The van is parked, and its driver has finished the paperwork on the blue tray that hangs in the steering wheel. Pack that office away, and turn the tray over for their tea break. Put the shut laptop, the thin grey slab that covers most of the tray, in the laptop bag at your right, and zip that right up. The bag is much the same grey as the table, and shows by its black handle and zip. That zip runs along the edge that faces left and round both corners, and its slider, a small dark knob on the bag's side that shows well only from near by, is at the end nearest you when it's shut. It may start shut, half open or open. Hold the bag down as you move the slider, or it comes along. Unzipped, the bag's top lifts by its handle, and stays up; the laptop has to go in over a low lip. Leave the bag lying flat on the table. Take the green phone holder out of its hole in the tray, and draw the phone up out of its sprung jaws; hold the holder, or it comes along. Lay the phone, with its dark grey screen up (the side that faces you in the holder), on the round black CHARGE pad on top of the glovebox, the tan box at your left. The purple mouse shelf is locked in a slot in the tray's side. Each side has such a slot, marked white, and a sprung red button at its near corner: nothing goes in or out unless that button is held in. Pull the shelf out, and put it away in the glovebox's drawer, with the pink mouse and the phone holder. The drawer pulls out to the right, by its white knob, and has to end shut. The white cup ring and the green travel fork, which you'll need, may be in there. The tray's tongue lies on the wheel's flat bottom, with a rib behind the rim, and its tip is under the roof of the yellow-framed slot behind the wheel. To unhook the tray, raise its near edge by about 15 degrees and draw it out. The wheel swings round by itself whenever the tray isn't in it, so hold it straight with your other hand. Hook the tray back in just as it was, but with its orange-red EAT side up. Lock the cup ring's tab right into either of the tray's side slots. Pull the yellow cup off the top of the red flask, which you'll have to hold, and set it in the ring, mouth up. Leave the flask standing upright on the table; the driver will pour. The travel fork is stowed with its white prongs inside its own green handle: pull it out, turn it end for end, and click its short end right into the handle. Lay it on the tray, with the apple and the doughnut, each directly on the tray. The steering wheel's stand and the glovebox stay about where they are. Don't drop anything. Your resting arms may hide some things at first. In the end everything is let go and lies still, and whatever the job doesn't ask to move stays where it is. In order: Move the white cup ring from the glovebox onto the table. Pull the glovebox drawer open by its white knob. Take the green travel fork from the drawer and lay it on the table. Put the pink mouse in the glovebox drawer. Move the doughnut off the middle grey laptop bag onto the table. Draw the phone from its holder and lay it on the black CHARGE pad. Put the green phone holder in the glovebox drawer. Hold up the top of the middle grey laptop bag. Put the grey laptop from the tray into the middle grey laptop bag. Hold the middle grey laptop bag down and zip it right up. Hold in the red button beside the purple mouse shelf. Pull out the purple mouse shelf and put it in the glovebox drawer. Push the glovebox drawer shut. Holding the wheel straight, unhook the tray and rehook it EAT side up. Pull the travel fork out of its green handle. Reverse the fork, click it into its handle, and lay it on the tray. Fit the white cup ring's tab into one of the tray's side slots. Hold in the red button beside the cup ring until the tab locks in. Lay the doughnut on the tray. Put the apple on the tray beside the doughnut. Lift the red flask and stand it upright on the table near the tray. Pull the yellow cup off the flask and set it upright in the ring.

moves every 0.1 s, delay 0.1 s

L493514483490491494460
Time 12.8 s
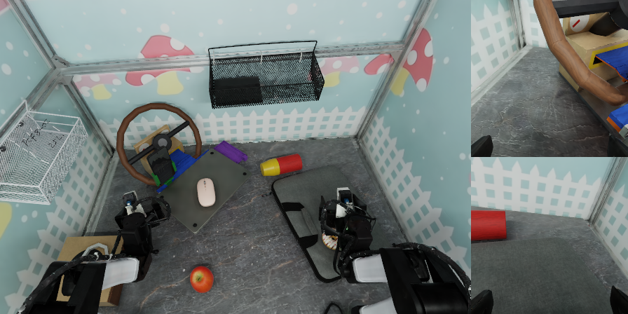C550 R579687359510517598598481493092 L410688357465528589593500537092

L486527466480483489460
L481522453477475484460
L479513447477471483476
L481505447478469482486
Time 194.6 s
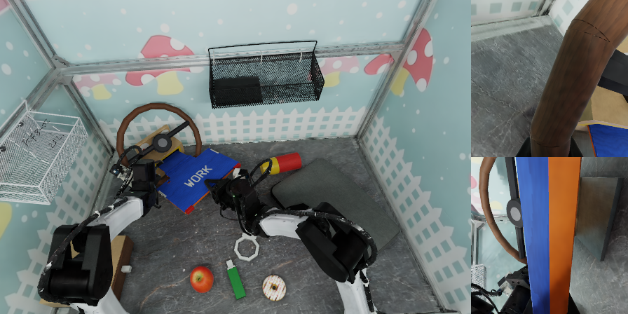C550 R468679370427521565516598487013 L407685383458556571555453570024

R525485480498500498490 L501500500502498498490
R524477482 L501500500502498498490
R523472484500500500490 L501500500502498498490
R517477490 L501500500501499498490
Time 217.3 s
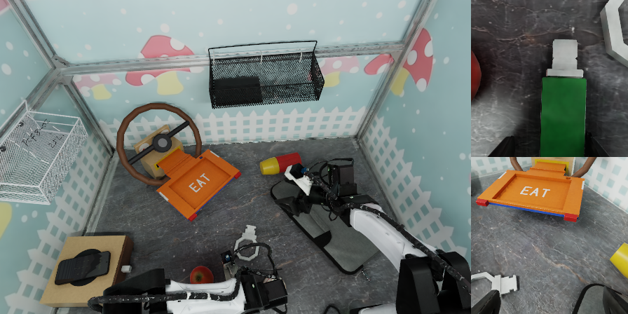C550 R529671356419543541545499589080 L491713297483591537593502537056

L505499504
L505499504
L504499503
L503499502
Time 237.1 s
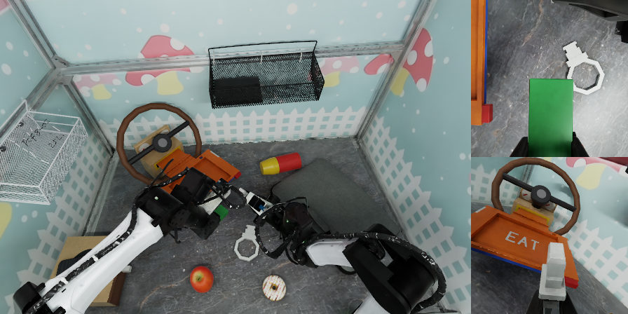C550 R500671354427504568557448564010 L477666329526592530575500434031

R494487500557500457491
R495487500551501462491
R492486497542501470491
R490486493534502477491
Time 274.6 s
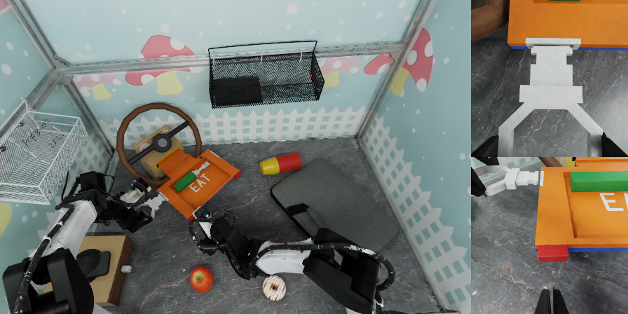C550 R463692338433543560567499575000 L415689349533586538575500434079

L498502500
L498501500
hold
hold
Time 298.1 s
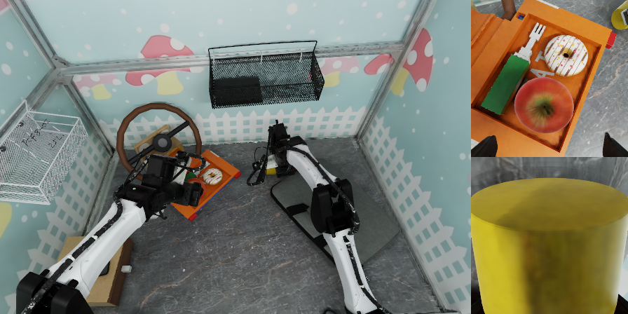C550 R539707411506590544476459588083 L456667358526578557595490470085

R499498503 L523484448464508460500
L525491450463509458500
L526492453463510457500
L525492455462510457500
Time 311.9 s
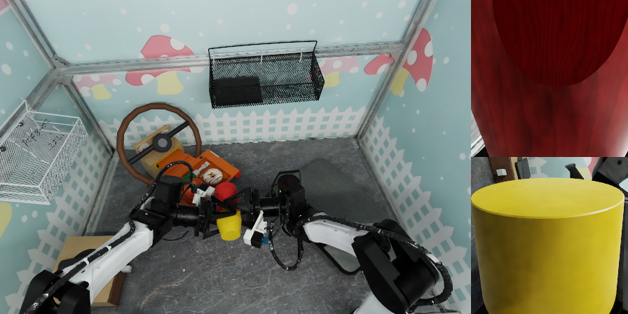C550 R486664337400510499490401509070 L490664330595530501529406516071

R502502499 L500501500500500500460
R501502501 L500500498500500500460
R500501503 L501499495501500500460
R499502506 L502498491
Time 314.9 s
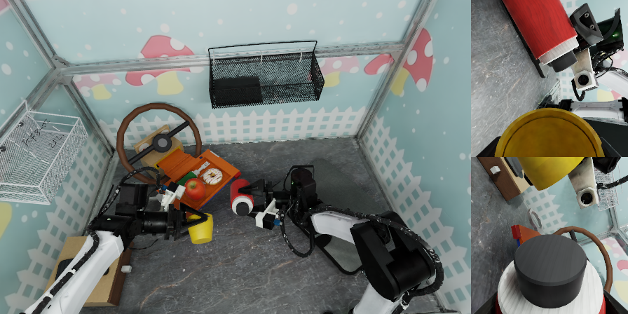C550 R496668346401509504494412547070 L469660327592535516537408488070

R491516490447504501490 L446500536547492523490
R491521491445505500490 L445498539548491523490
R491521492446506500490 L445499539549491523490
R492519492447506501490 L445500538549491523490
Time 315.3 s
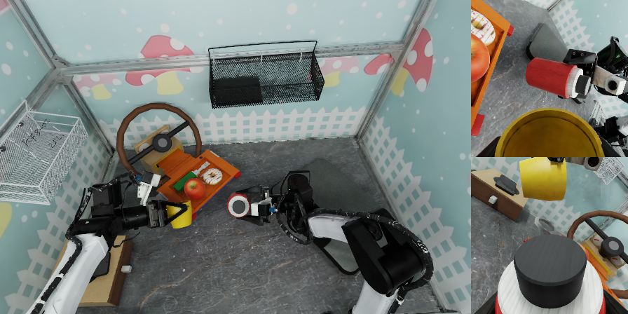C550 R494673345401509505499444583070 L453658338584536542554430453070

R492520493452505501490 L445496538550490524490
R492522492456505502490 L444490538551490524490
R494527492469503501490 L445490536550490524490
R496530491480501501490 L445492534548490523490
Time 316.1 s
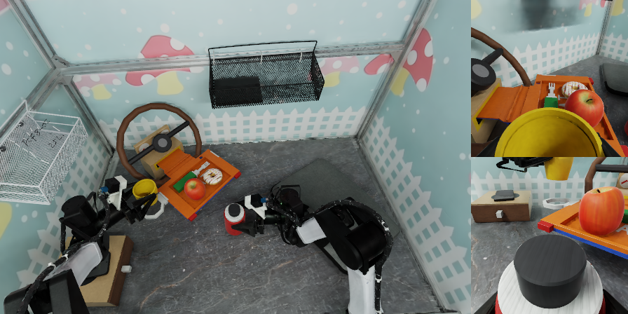C550 R490690344401511507507498600070 L424665355564511576576498436070

R501519490 L494522503
R501509491 L494512503
R501502491 L494505503
R501502491 L494506503
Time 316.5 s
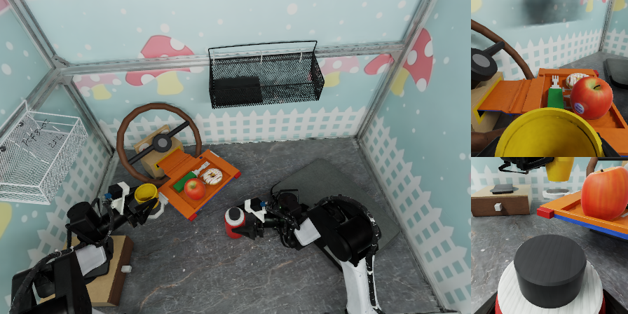C550 R490696344401511507507499600070 L423670355564510576576500435070

R501503491 L494507503498497500490
R501503491 L494508503497497499490
R501503492 L494507502497497499490
R500502493 L495506502498497499490
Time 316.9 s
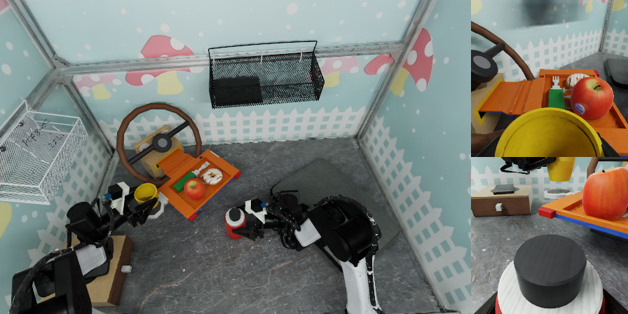C550 R490696343401511507507499600070 L423671356564510576576501435070

R500502496 L496504502
R500502497 L498503502
R500502498 L499501501
R500502498
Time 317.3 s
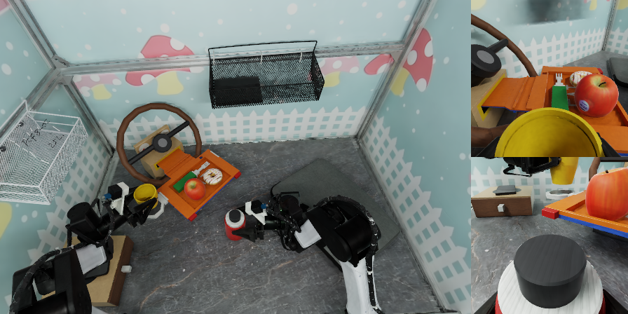C550 R490696342401510506506499600070 L422672356563511577578500437070

R500502499
R500502499
R500502499
R500502499
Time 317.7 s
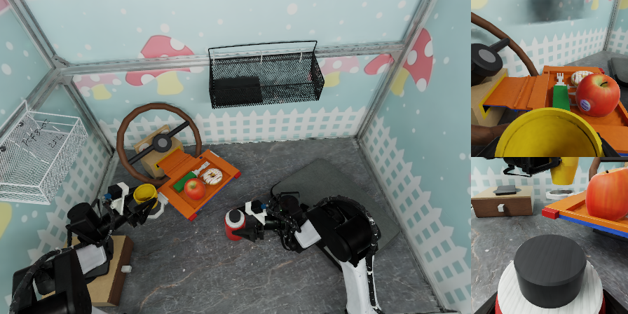C550 R490696342401510506506499600070 L422672356562511578578500438070

R500502499
R500502499
R500502499
R500502499
R500504499 L501502499501501501490
R500505499 L502504498502501502490
R500506499 L502509498502501502490
R500507499 L501514498
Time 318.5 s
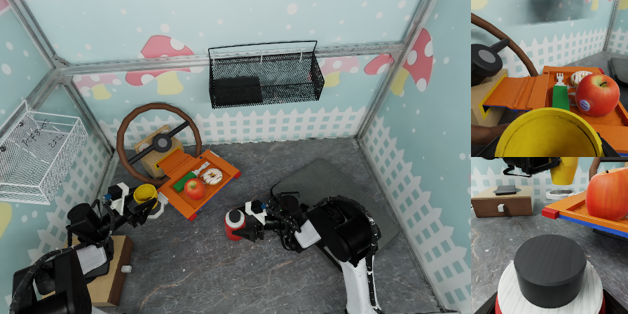C550 R490696342401510506506499600070 L422672356562510578578500438070

R500508499 L501518500
R500508498 L501518500
R500508498 L501518500501501501490
R500508499 L501520499500501500490
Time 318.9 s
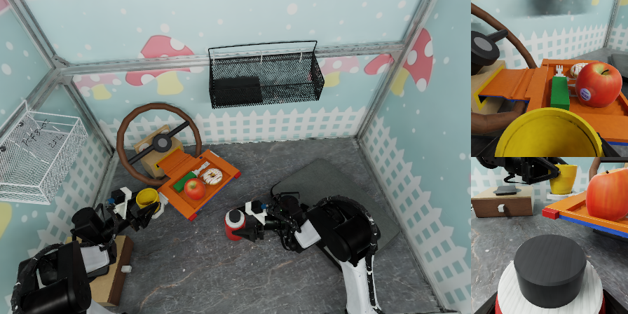C550 R490696342401510506506499600070 L422678356562511578578499438070

R500508499 L501513500
R500508499 L501507500
R500508499
R500507499
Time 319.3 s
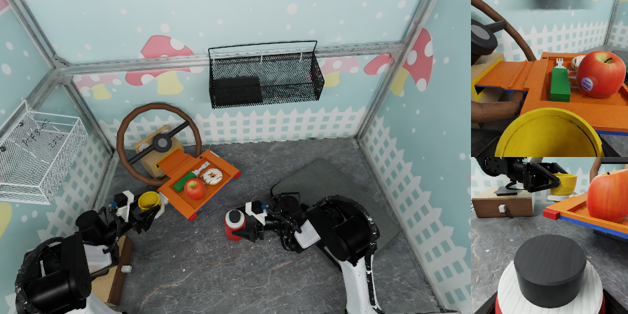C550 R490695342401509506506498600070 L422682355562511578578499438070

R501507500497501498490
R501507500497501498490 L501502500
R501507500497501498490 L501502499
R501507500497501498490
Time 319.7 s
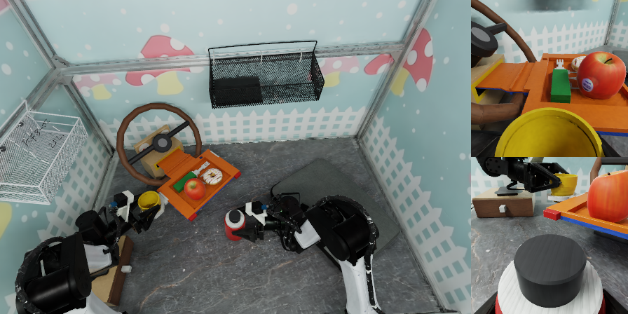C550 R490695342401509506505498600070 L422682356562511578578499438070

R501507500497501498490
R501507500497500498490
R501507499498500498490
R500507499
R500506500
R501505499
R501506499
R501506499
R501506499
R500505499
R501505499
R501505499
R501506499
R501505499
R501506499498500499523 L500501500500500500523
R501506499498500499523 L500501500500500500523
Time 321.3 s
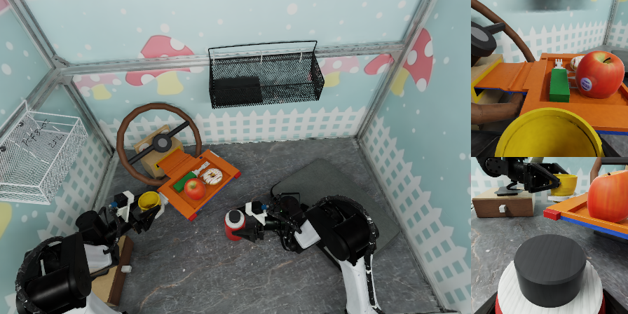C550 R490696342401509506505498600071 L422682355563511577578499437070

R501505499498500499521 L501502498499501500520
R501487502504499503500 L500502496498501500500
R509473504509498505500 L495500486497502499500
R519470502508497505500 L489498475496502498500
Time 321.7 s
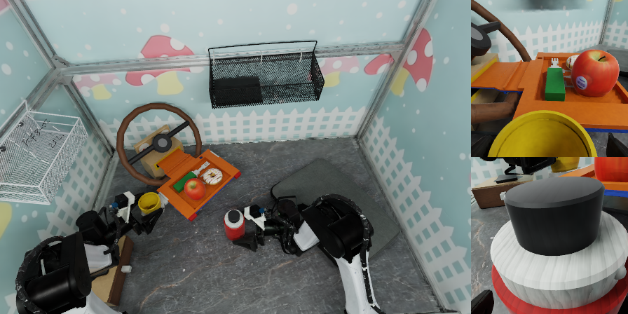C550 R491704339401516504505509599091 L423683354565512575575498434091

R532466499506496504500 L481488464497501498500
R541463498505496504500 L478480457497501498500
R543450498505497504500 L478476462499500499500
R542440497505497504500 L480476469500500499500
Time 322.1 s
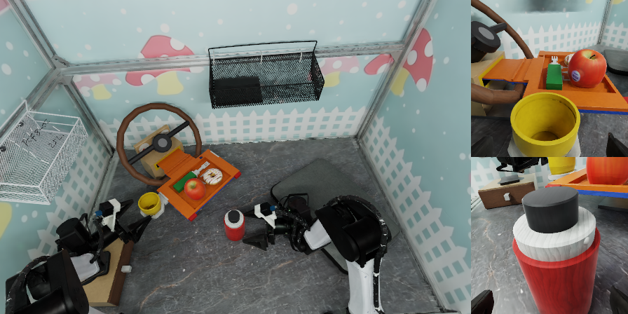C550 R501700339401516504506512599092 L415678345564512576577498436091

R533436500509497505500 L488483485501500500500
R526440503512498506500 L493488495501499501500
R514462501510498505500 L498493499
R507476501508498504500 L498493501
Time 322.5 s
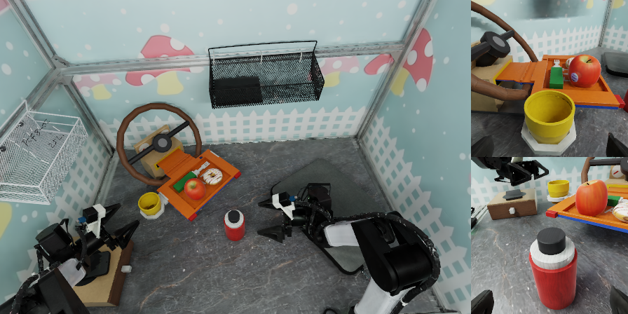C550 R511684340401514507508507599092 L410674340563511577578498437091

R503481501508497503500 L499493501
R502480501508498503500 L499493501
R502479502509498503500 L499493501
R502478503510498504500 L499493501
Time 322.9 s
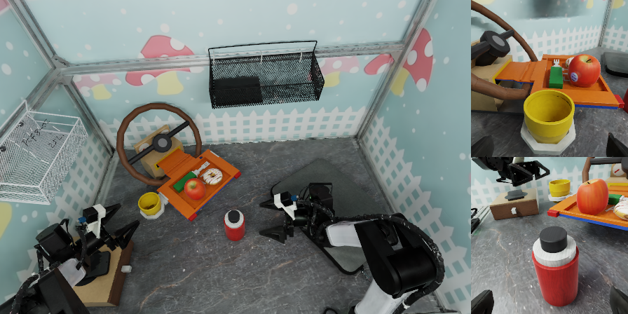C550 R512684339401514506507509599092 L410674340563511577578498437091

R502479504509499504500 L499493501
R501484504507499503500 L498495501
R500490502505499502500 L498498501
R499495501
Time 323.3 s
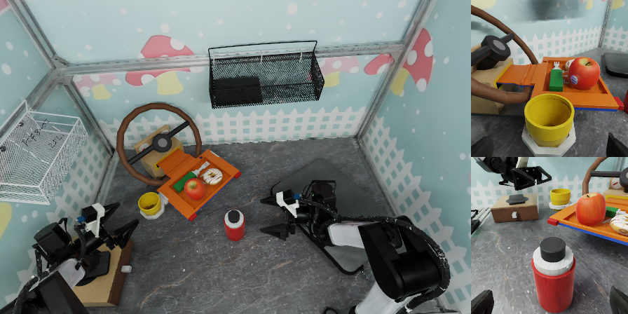C550 R512680340401511505505502600092 L410672340563511577578500437091

hold
hold
hold
hold
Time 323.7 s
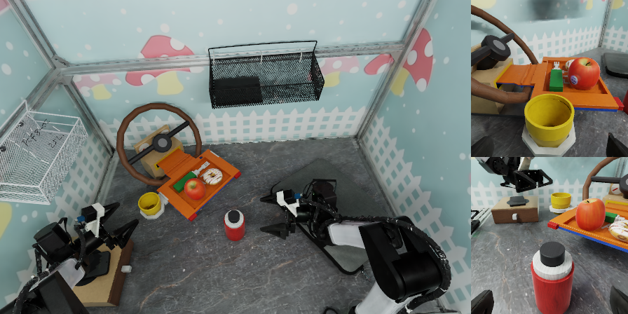C550 R512679340401510505505500600092 L410672340563511577578500437091

hold
hold
hold
hold
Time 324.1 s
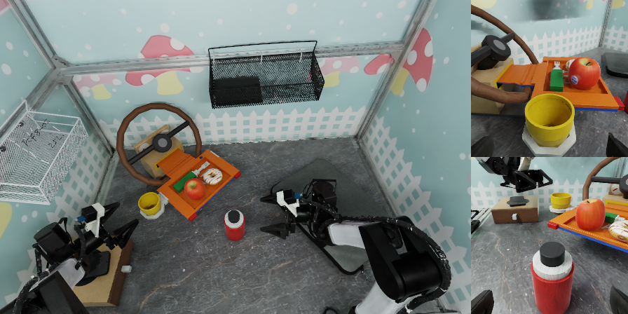C550 R512679340401510505505500600092 L410672340562511577578500437091

hold
hold
hold
hold
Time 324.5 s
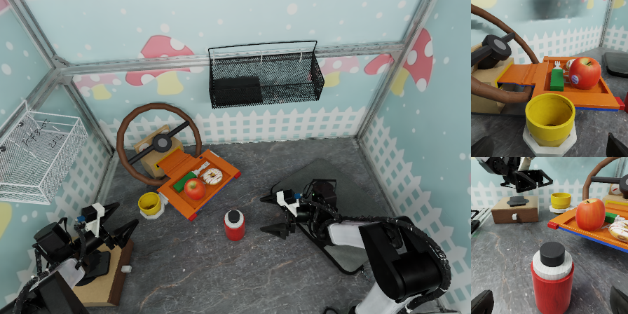C550 R512679340401510505505500600092 L410672340562511578578500437091

hold
hold
hold
hold
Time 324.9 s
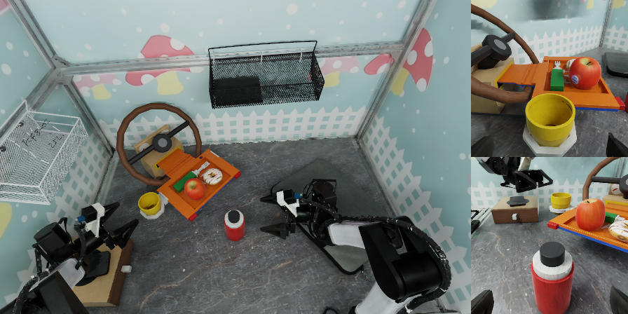C550 R512679340401510505505500600092 L410672340562511578578500437091

done
